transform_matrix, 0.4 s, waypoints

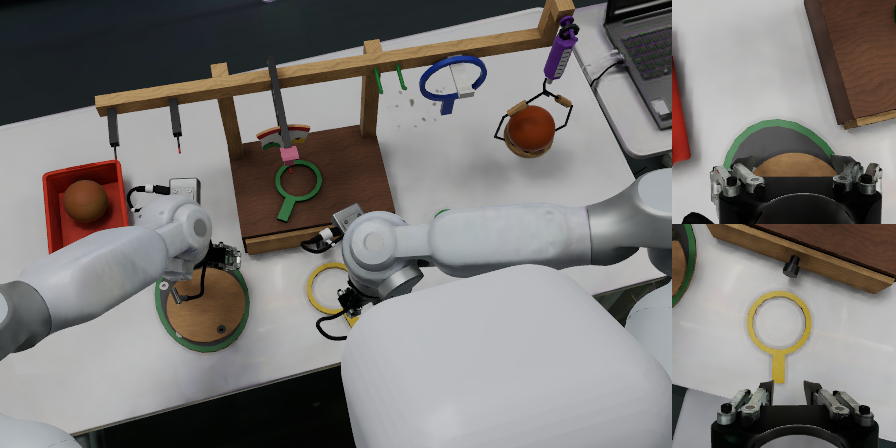R 398 -85 77, 11 1 -99, 24 -97 2, 33. L 553 142 34, 23 -7 -97, -29 -96 0, 84. Camera -31 79 1314, 42 -12 -90, -27 -96 0
right matrix: 0.964 0.240 0.115 0.398 0.240 -0.971 0.006 -0.085 0.113 0.022 -0.993 0.077; gripper: 0.033
left matrix: 0.930 -0.288 0.229 0.553 -0.280 -0.958 -0.067 0.142 0.239 -0.002 -0.971 0.034; gripper: 0.084

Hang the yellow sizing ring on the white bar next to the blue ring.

right matrix: 0.967 0.239 0.090 0.395 0.238 -0.971 0.022 -0.075 0.093 0.001 -0.996 0.074; gripper: 0.034
left matrix: 0.930 -0.287 0.232 0.554 -0.278 -0.958 -0.068 0.141 0.241 -0.002 -0.970 0.034
